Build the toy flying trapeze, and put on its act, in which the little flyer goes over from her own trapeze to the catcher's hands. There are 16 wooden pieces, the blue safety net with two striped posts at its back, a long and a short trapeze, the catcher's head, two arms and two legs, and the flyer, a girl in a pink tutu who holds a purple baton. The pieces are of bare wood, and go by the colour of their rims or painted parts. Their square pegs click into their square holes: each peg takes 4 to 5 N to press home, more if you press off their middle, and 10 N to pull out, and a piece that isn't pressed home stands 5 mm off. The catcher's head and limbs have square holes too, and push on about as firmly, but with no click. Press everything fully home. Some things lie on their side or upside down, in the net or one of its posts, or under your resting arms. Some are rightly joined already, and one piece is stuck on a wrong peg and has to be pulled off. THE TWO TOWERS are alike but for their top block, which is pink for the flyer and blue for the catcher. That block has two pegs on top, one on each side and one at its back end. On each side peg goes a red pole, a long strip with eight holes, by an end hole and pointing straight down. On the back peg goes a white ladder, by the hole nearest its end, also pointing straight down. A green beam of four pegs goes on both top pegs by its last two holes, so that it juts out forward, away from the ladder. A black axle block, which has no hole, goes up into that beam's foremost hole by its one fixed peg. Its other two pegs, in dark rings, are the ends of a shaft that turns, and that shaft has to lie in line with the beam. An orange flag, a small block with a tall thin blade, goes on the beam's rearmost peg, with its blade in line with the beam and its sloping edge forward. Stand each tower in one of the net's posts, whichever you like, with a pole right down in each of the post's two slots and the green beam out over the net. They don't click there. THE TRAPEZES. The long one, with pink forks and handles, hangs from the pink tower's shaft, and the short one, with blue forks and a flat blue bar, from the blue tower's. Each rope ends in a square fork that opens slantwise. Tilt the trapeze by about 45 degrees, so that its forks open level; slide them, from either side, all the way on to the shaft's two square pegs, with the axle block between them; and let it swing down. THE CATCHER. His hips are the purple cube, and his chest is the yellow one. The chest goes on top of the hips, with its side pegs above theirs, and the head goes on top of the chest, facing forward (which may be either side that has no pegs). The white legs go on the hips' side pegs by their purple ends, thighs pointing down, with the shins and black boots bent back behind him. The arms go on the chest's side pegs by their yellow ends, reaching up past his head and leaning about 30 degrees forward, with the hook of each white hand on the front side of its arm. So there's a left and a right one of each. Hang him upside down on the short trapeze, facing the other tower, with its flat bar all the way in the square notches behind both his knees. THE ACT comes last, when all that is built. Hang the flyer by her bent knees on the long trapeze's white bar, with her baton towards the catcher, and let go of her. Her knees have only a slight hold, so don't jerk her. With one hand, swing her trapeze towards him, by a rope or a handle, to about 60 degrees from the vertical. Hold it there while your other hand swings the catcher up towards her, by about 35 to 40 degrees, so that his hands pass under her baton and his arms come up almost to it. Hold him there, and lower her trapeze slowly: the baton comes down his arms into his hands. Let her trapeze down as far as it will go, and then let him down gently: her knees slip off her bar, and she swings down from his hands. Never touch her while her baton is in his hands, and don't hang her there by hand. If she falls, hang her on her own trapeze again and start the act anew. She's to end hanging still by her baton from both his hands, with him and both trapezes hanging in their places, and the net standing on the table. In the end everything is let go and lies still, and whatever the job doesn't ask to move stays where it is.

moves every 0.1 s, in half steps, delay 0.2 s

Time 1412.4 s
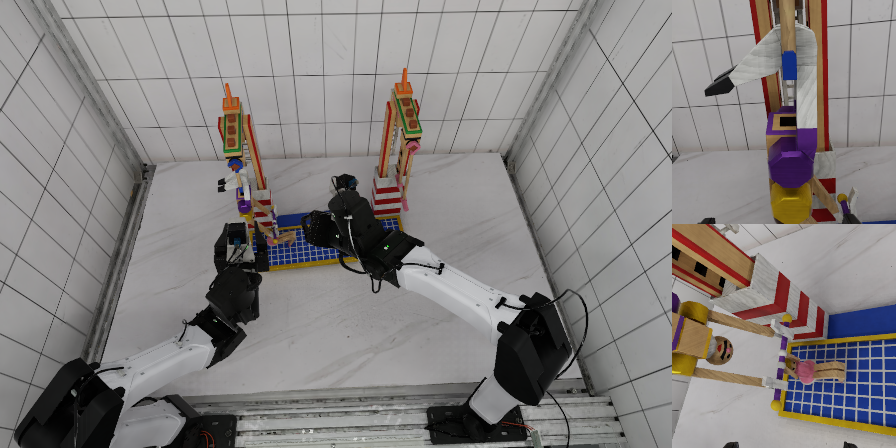C557 R487678366444553563579557522047 L451673361486499599599509514053

R502496499
hold
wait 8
R494508506502494499500 L499500491
R489510513503490498500 L501500483
R474516530508478498507 L502500461
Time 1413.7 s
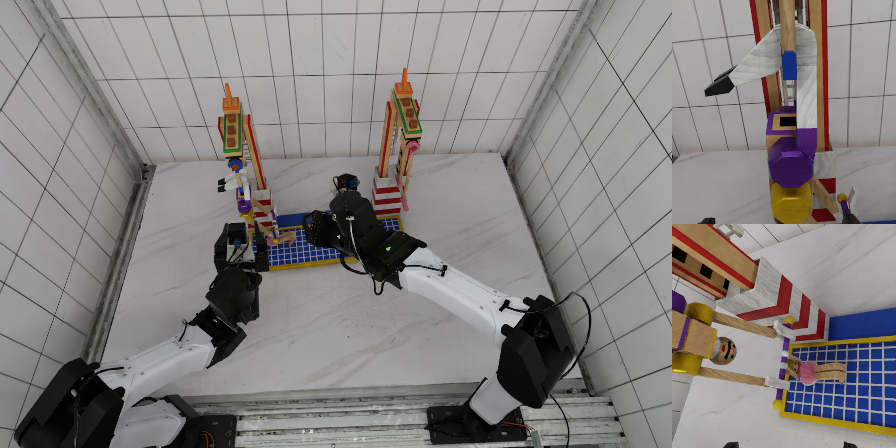C557 R487677365443552564579557524047 L451674361487500599599510513053

R457524545510466496507 L501492443
R446526557515458498508 L496490437
R437514555522450501505 L492492441500494500500
R436494544526446505507 L487500459498492501500
R437480539531444509500 L485504472497490502500
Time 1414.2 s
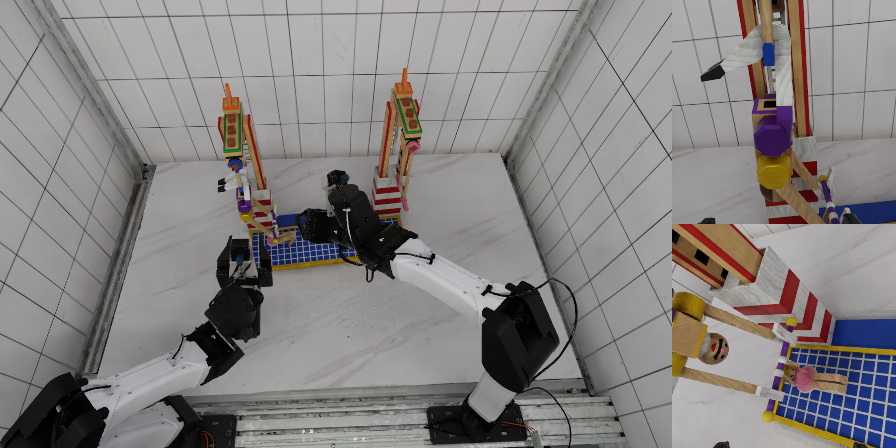C557 R482684373434552555575552541059 L454673351491498600599508509053

R441476534532444511505 L484504486498490504500
R445480529533446512500 L488504491498492504500
R449484524533446512505 L488502496498494504500
R453486519533446512500 L489498497
R458484516536448513506 L491498496
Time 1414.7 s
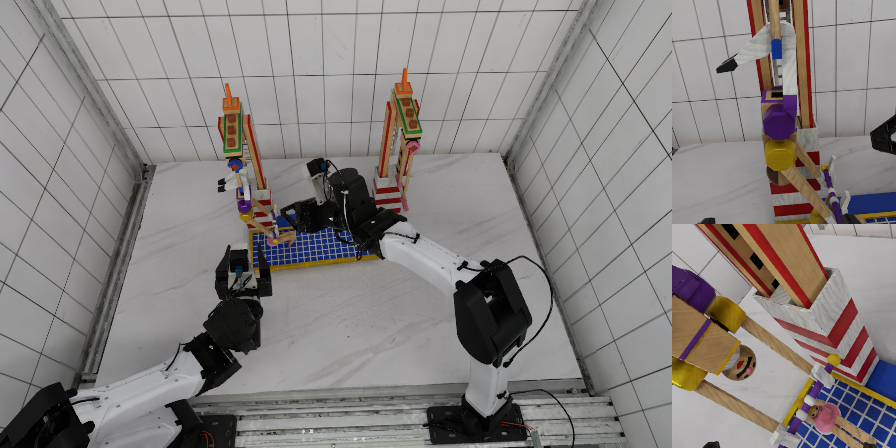C557 R474682378419542542558546567066 L454674348488499599599509512053

R463484513536448513500 L491496496
R470486509537450515505 L492496498
R474488507537450515500 L492496498
R479490504537452515505 L492496498
R480492503537452515500 L492496498
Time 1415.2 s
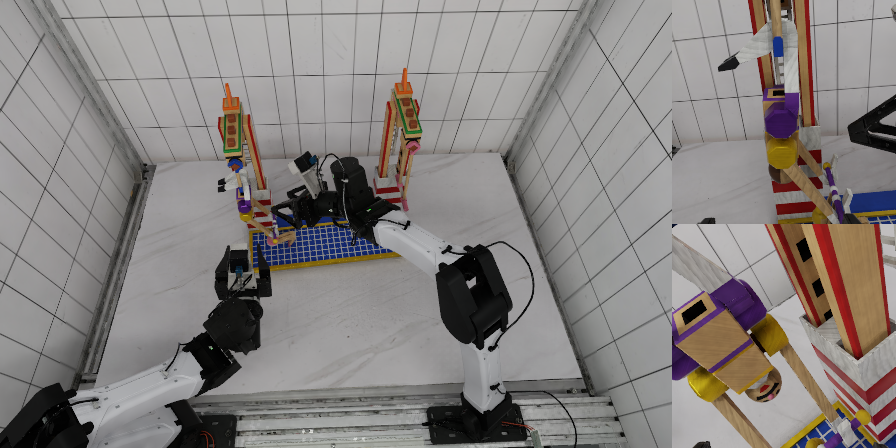C557 R468680381407528522531532590075 L454674348488499599599510512053

R486494499540452515500 L492496498
R492498498540452515500 L492496498
R497504495537454515500 L492496498
R499508494534456514500 L495498499
R498512492529464513500
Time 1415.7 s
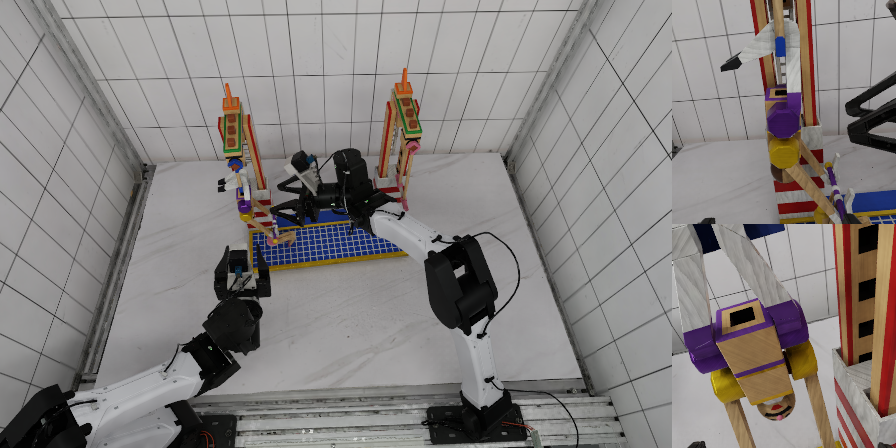C557 R466679382402518505507513599077 L453674348487499599599510513053

R495514489523468511500
R489516490514478508500
R485514495508484505500
R483514499504490502500
R484514500501494502500
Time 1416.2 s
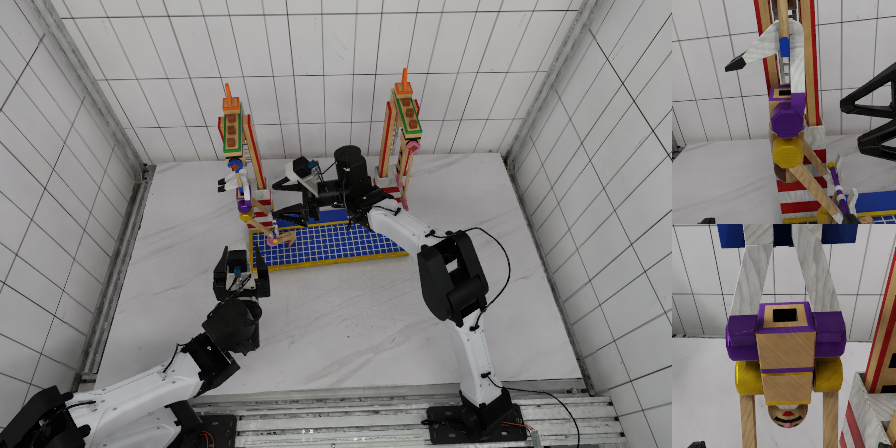C557 R465679380401512492492498600077 L453674348487499599599510513053

R480518498498494501500
R476522498496494500500
R475524501496496500500
R482524504495496499500
R488522507495498499500
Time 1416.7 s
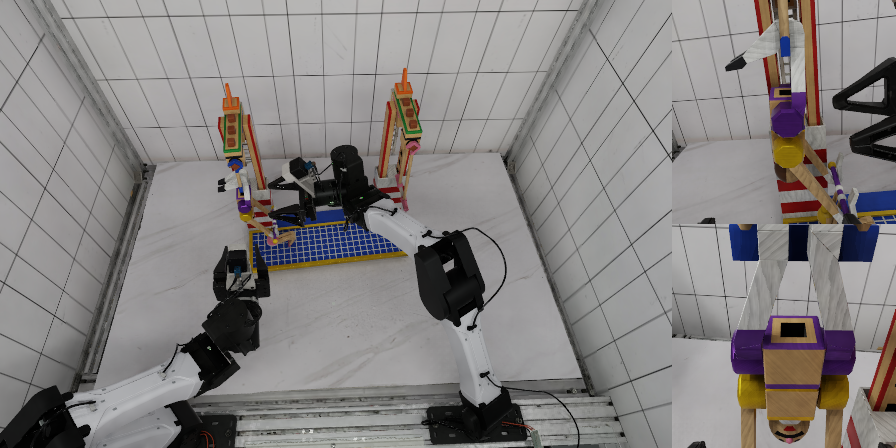C557 R462678379401511491490495599077 L453674348487499599599510513053

R492520510495498499500
R494520509493498497500
R495522508492498498500
R495524508492498498500
R495526508492498498500
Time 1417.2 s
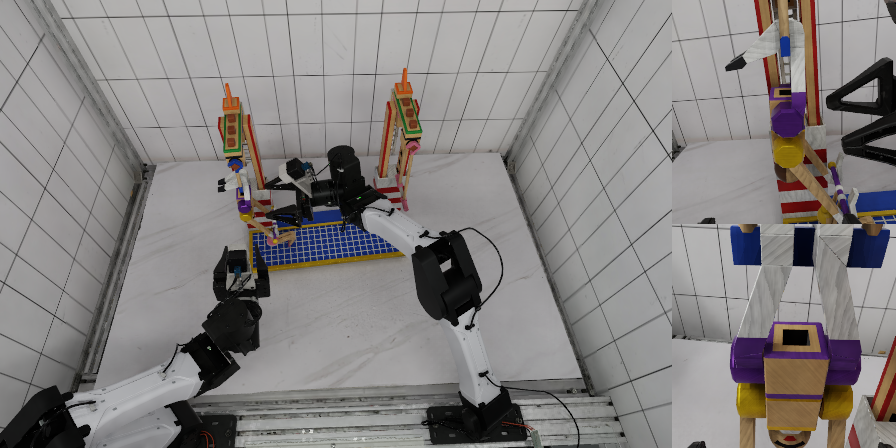C557 R461678379401511490490494599077 L453674348487499599599510513053

R494526506492498498500
R495528508492498498500
R494526506492498498500
R494528506491498496500
R495528508491498496500
R494528506491498496500
R494542506485498495500
R493552507481496493500
R493560507479496492500
R494554506480496494500
R495542503482496494500
R497530502486496497500
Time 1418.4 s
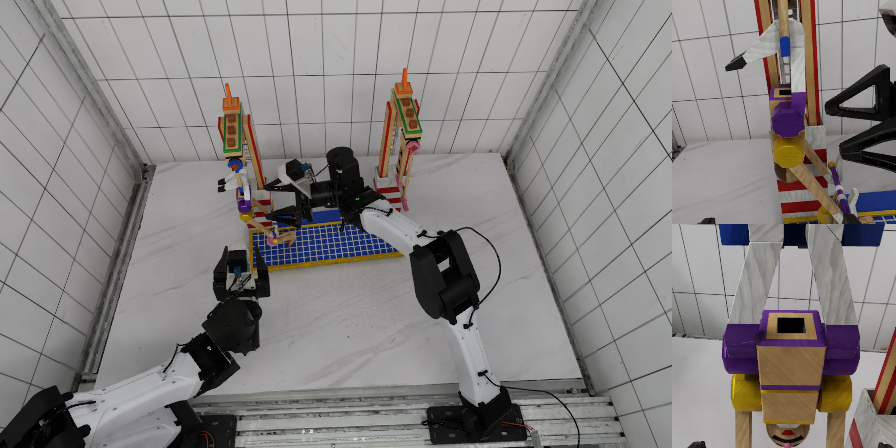C557 R461681380401512490490497599077 L453674348487499599599510513053

R498510501495496499500
R500494500501498502500
R500496500
hold
hold
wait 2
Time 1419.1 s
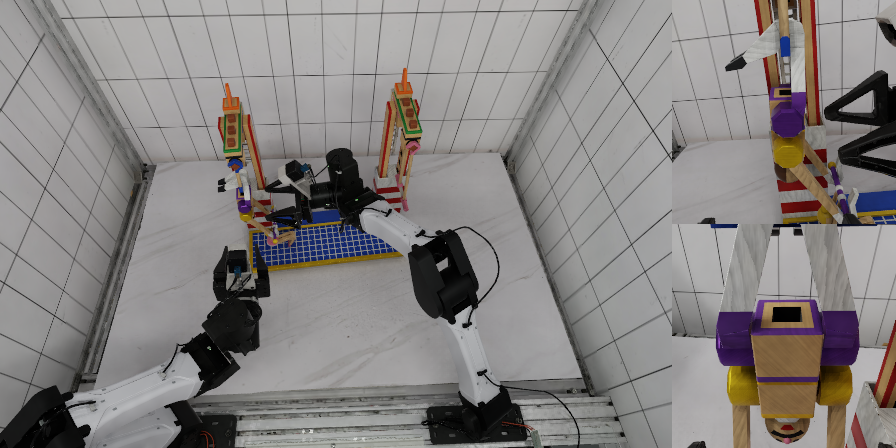C557 R461681380401512490490497599077 L453674348487499599599510513053

R493498500
R487500498
R480498498
R475502497497498502500
R471510499
R472520503
R475526508493502500500
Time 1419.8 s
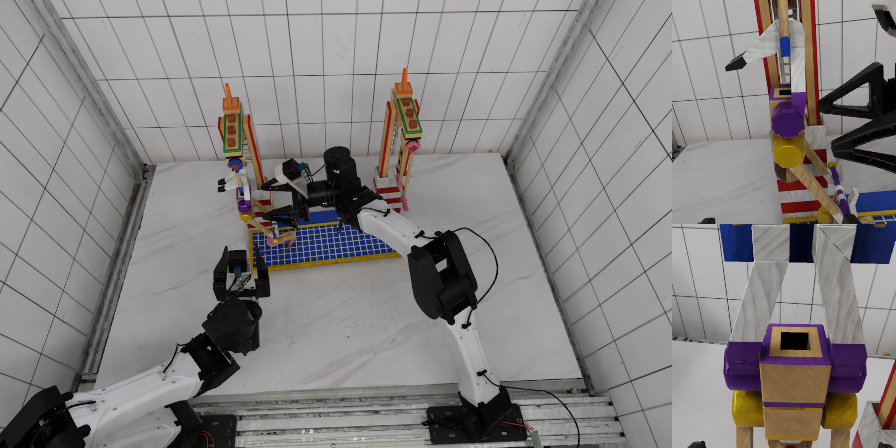C557 R458678378401510489488495599077 L453674348487499599599510513053

R477528509495502499500
R477526509495502499500
R476522507
R475522506495502499500
R475524506493502497500
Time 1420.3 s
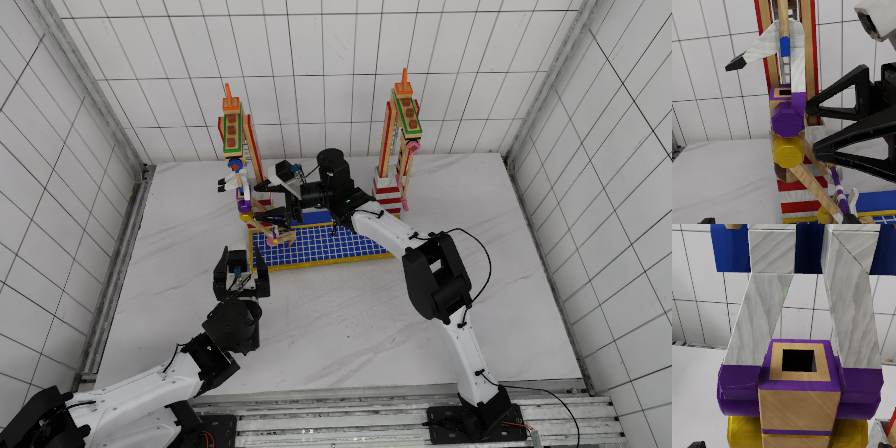C557 R454679378401509489488494599077 L453674348487499599599510513053

R476526507493502497500
R476526507493502497500
R478530506491502496500
R478532506491502496500
R478532506491502496500
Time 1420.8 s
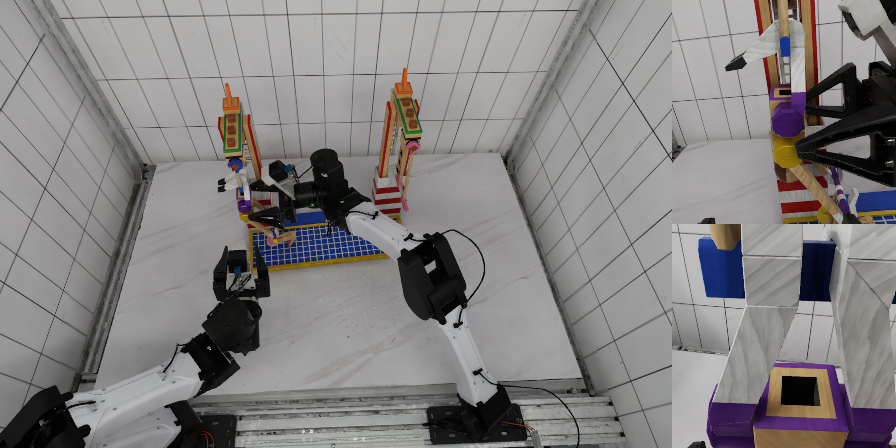C557 R451678378401508489489493599077 L453674348487499599599510513053

R481530507491500496500
R485530507492500495500
R490530506492500495500
R491530505491502494500
R491530505491502494500
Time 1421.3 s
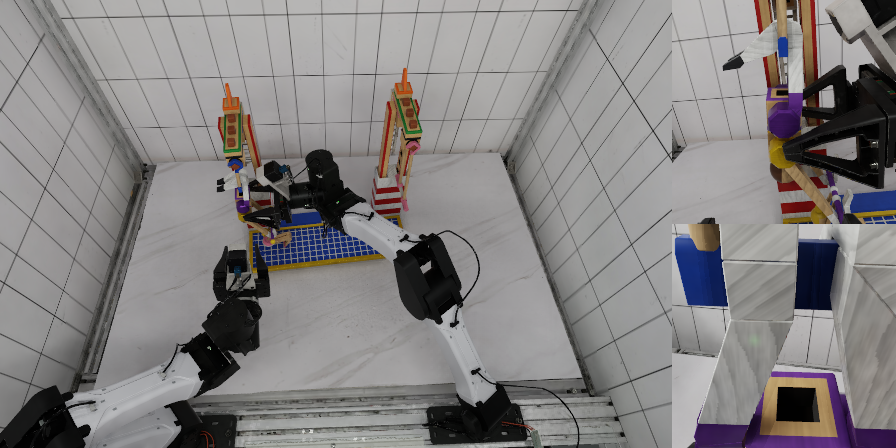C557 R449678378401508489488493599077 L453674348487499599599510513053

R491530505491502494500
R493528504492500495500
R494528506492500495500
R494528506492500495500
R494528506492500495500
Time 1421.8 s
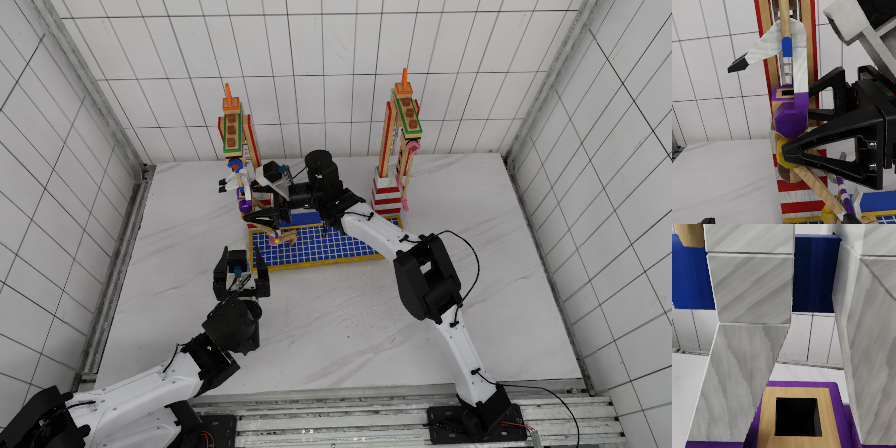C557 R449678378401508489489494599077 L453674348487499599599510513053

R494528506492500495500
R494530506492500495500
R496528505492500495500
R495524503493500497500
R497520502493500497500
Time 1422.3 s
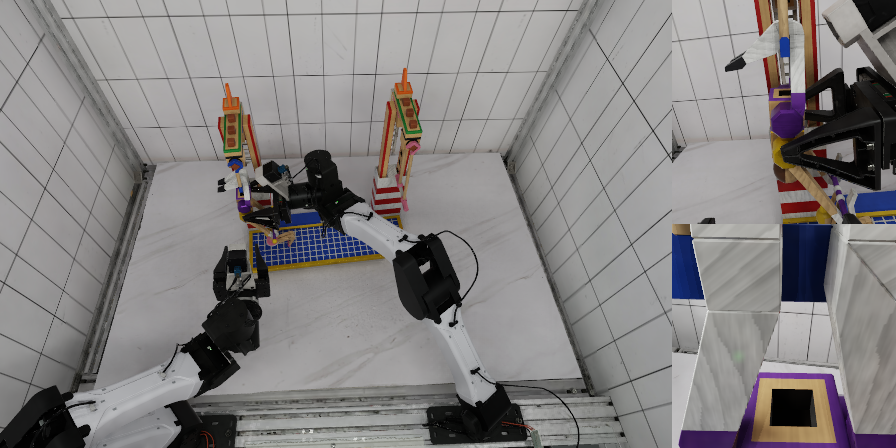C557 R449679378401509489489495599077 L453674348487499599599510513053

R497520502
R497520502
R497520502
R497520502
R497518502
R497514502
R498504501
hold
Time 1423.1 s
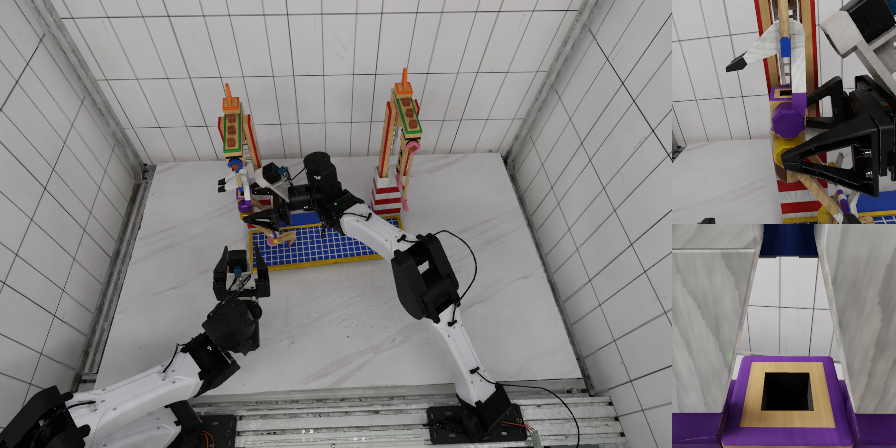C557 R448682379401510489489498599077 L453674348487499599599510513053

R499494498
R499494498
R499494498
R499494498
R500494500
R500494500
R500494500
R500496500
R500496500
R499496498
R501496497
R501494497
R500494496
R501492495
R501492495
R501492495
R502492496
R502492496
R502492496
R502492496
R502492496
R502492496
R502492496501502502494
R502492496501502502494
R503490498
R502478499505500504500
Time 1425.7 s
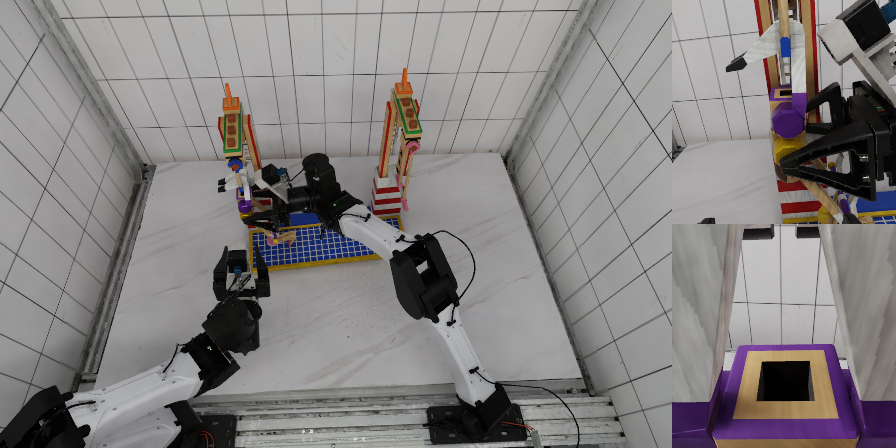C557 R448684378401511489489500599072 L453674348487499599599510513053

R501476497507500503500
R502476499507500503500
R502476499507500503500
R502476496507500503500
R501476497507500503500
R502476499507500503500
R502476496507500503500
R502476496507500503493
R503476498507500503493
R502476496505500504500
R502476496505500504500
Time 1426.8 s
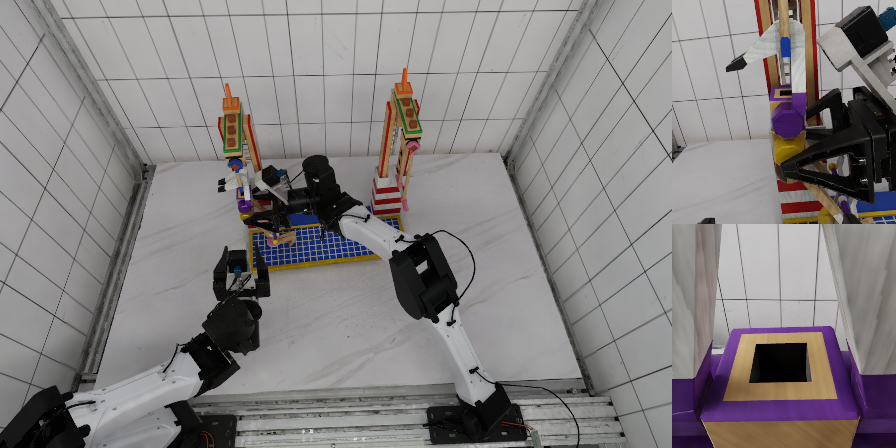C557 R448685378401511489489500599067 L453674348487499599599510513053

R503476498507500503500
R502476496507500503500
R503476498507500503495
R503476498505500504505
R503476498505500504500
R503476498507500503500
R503476498507500503500
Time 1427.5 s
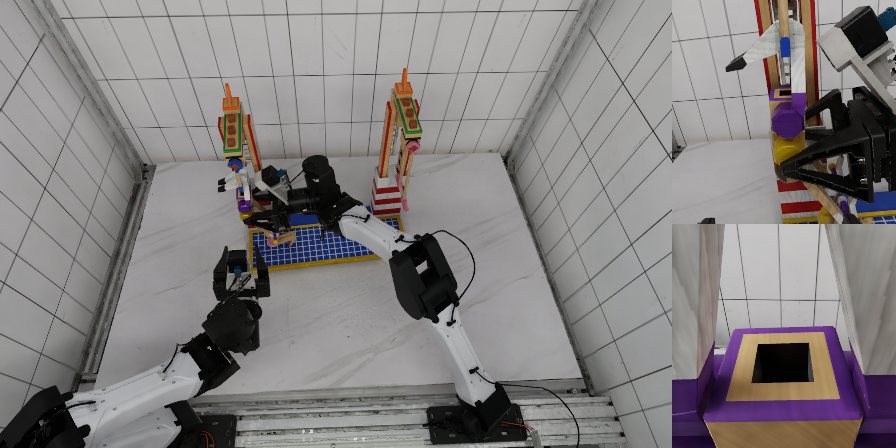C557 R448685378401511489489500599067 L453674348487499599599510513053

R503476498507500503490
R503476498505500504490
R503476498505500504490
R503476498507500503490
R503476498507500503490
R503476498507500503490
R503476498505500504490
R503476498505500504490
R503476498507500503490
R503476498507500503490
R503476498507500503490
R503476498505500504490
R503476498505500504490
R503476498507500503490
R503476498507500503490
R503476498507500503490
R503476498505500504490
R503476498505500504490
R503476498507500503490
R503476498507500503490
R503476498507500503514
R503476498505500504509
R503476498505500504505
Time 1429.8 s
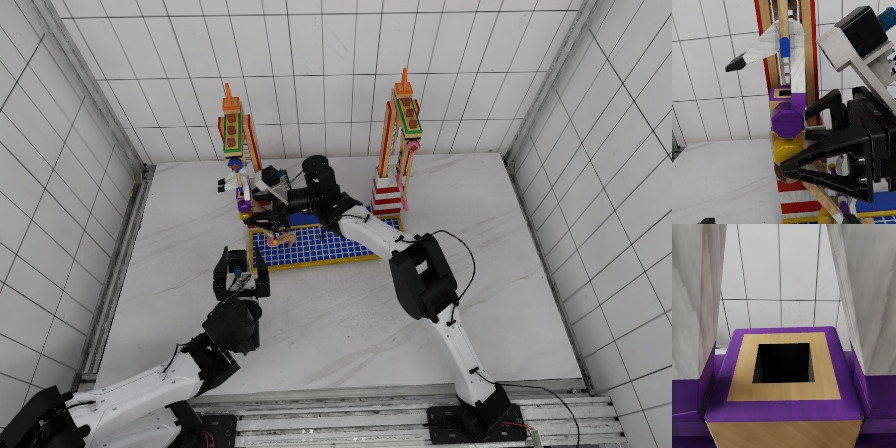C557 R448684378401511489489500599073 L453674348487499599599510513053

R503476498505500504500
R503476498507500503500
R503476498507500503500
R503476498507500503500
R503476498505500504500
R503476498505500504500
R508476498505500504500
R513476499507500503500
R521476499507500503500
R527470502507500503500
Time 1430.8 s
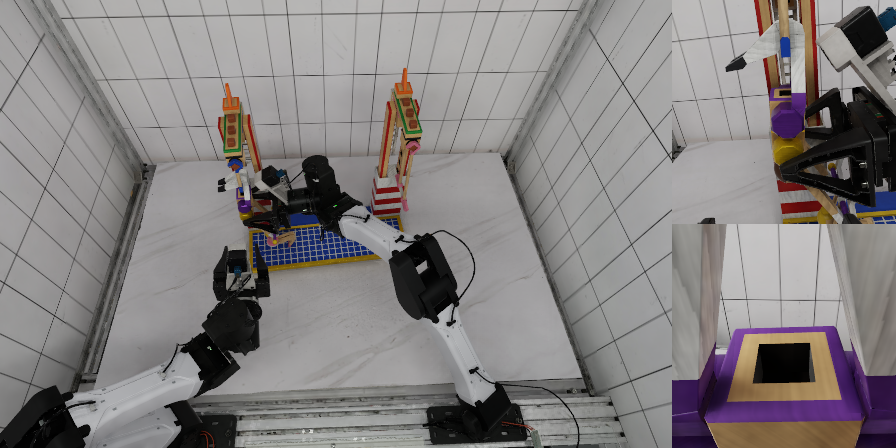C557 R448685378401512489489501599075 L453674348487499599599510513053

R532466502508498505500
R534464502509498506500
R537466503508498505500
R537468503508498505500
R539466502510498505500
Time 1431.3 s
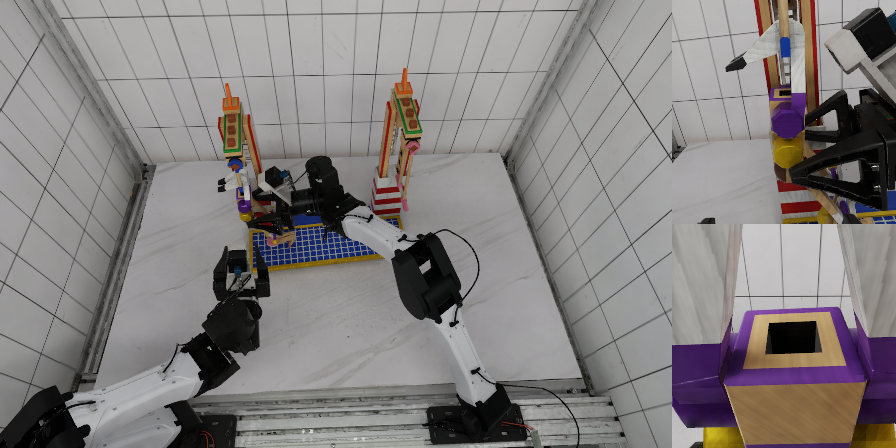C557 R452685378401512489489502599075 L453674348487499599599510513053

R542466500510498505500
R553464503510498505500
R556464503510498505500
R549464503511498507500
R542466500511496507505
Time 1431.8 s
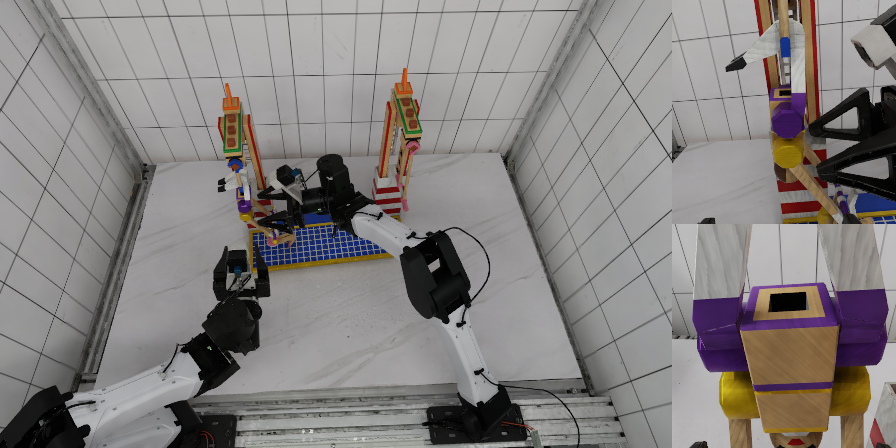C557 R459684379401512490490503599075 L453674348487499599599510513053

R536468497510496505505
R534470498510496505500
R531470497509496506500
R529470498508498505500
R529472498508498505500
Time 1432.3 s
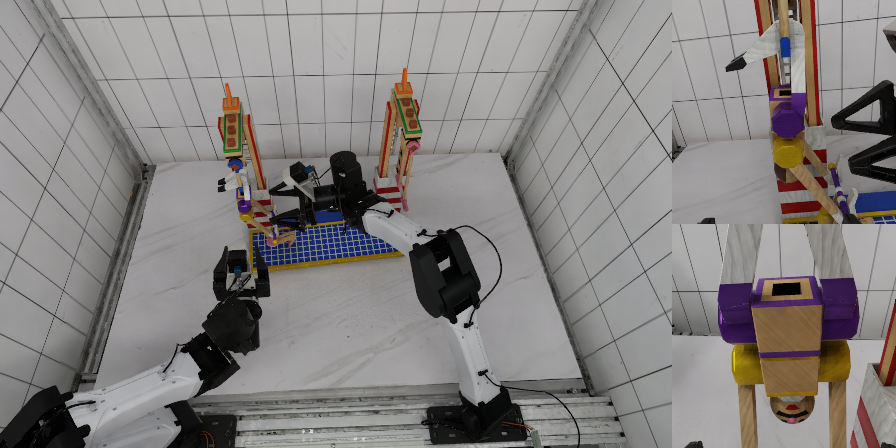C557 R464684380401512489489502599079 L453674348487499599599510513053

R529470498508498505500
R529470498509498504500
R525472499509498504500
R520474497509498504500
R513478494507496503500
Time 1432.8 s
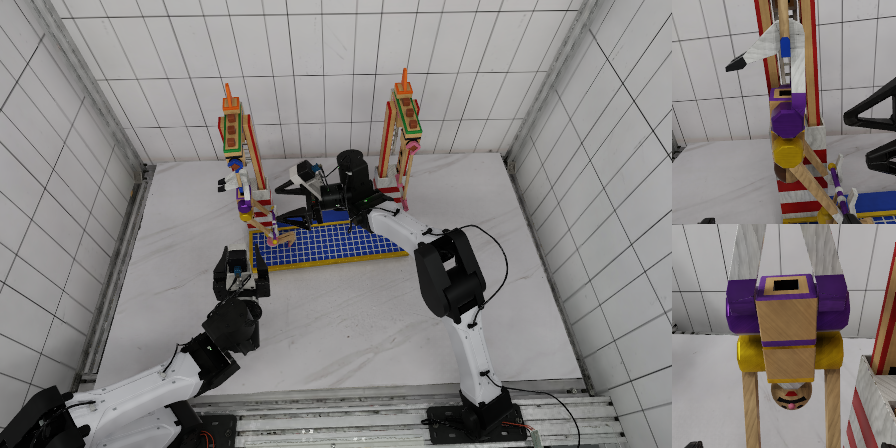C557 R467682381401511490490501599079 L453674348487499599599510513053

R513480494505496504500
R511480495505498504500
R511480495
R512480497507498503500
R512478497507498503500
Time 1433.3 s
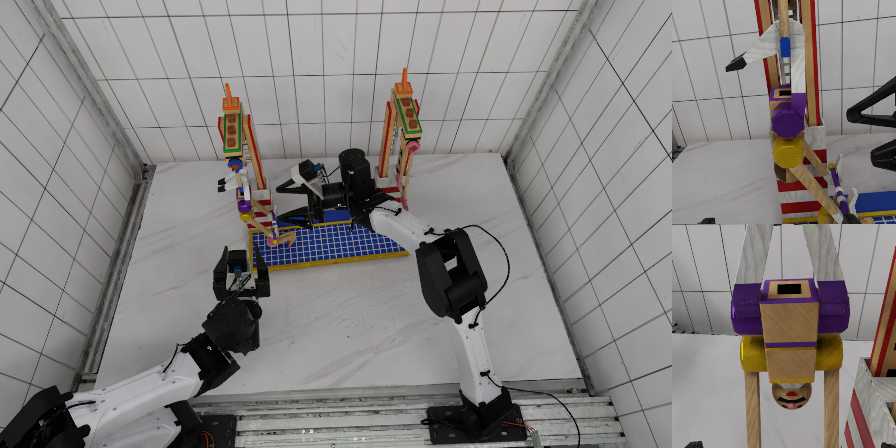C557 R467683380401511489489500599079 L453674348487499599599510513053

R511476498507498503500
R511476498507498503500
R511476498507498503500
R511476498507498503500
R511476498
R520468497
R528458499504500502500
R537430491505508501500
R542410484504514500500
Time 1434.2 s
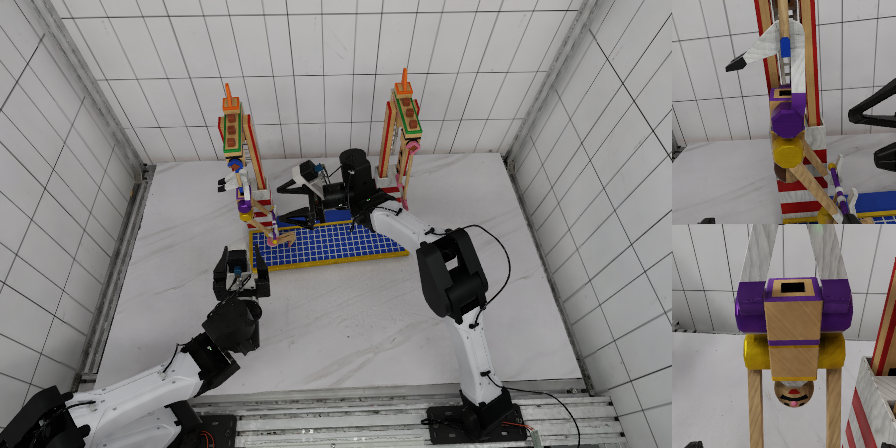C557 R469681380401511489489499599079 L453674348487499599599510513053

R543396467504526500500
R542390461506538499500
R545420463502544499500
R545450475498542501500
R537482484494538501500
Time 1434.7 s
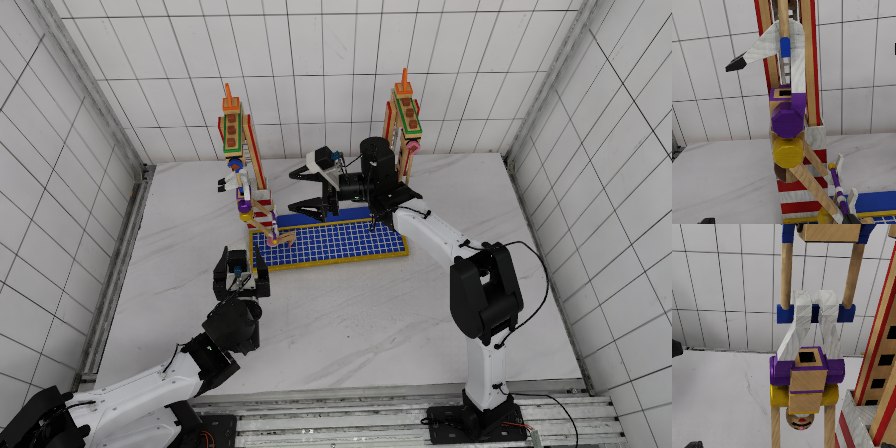C557 R479659373401510504503492600079 L453674348487499599599510513053

R519504500493528500500
R516512507493522500500
R516512504495518503500
R521512496495516503500
R521502496498514504500
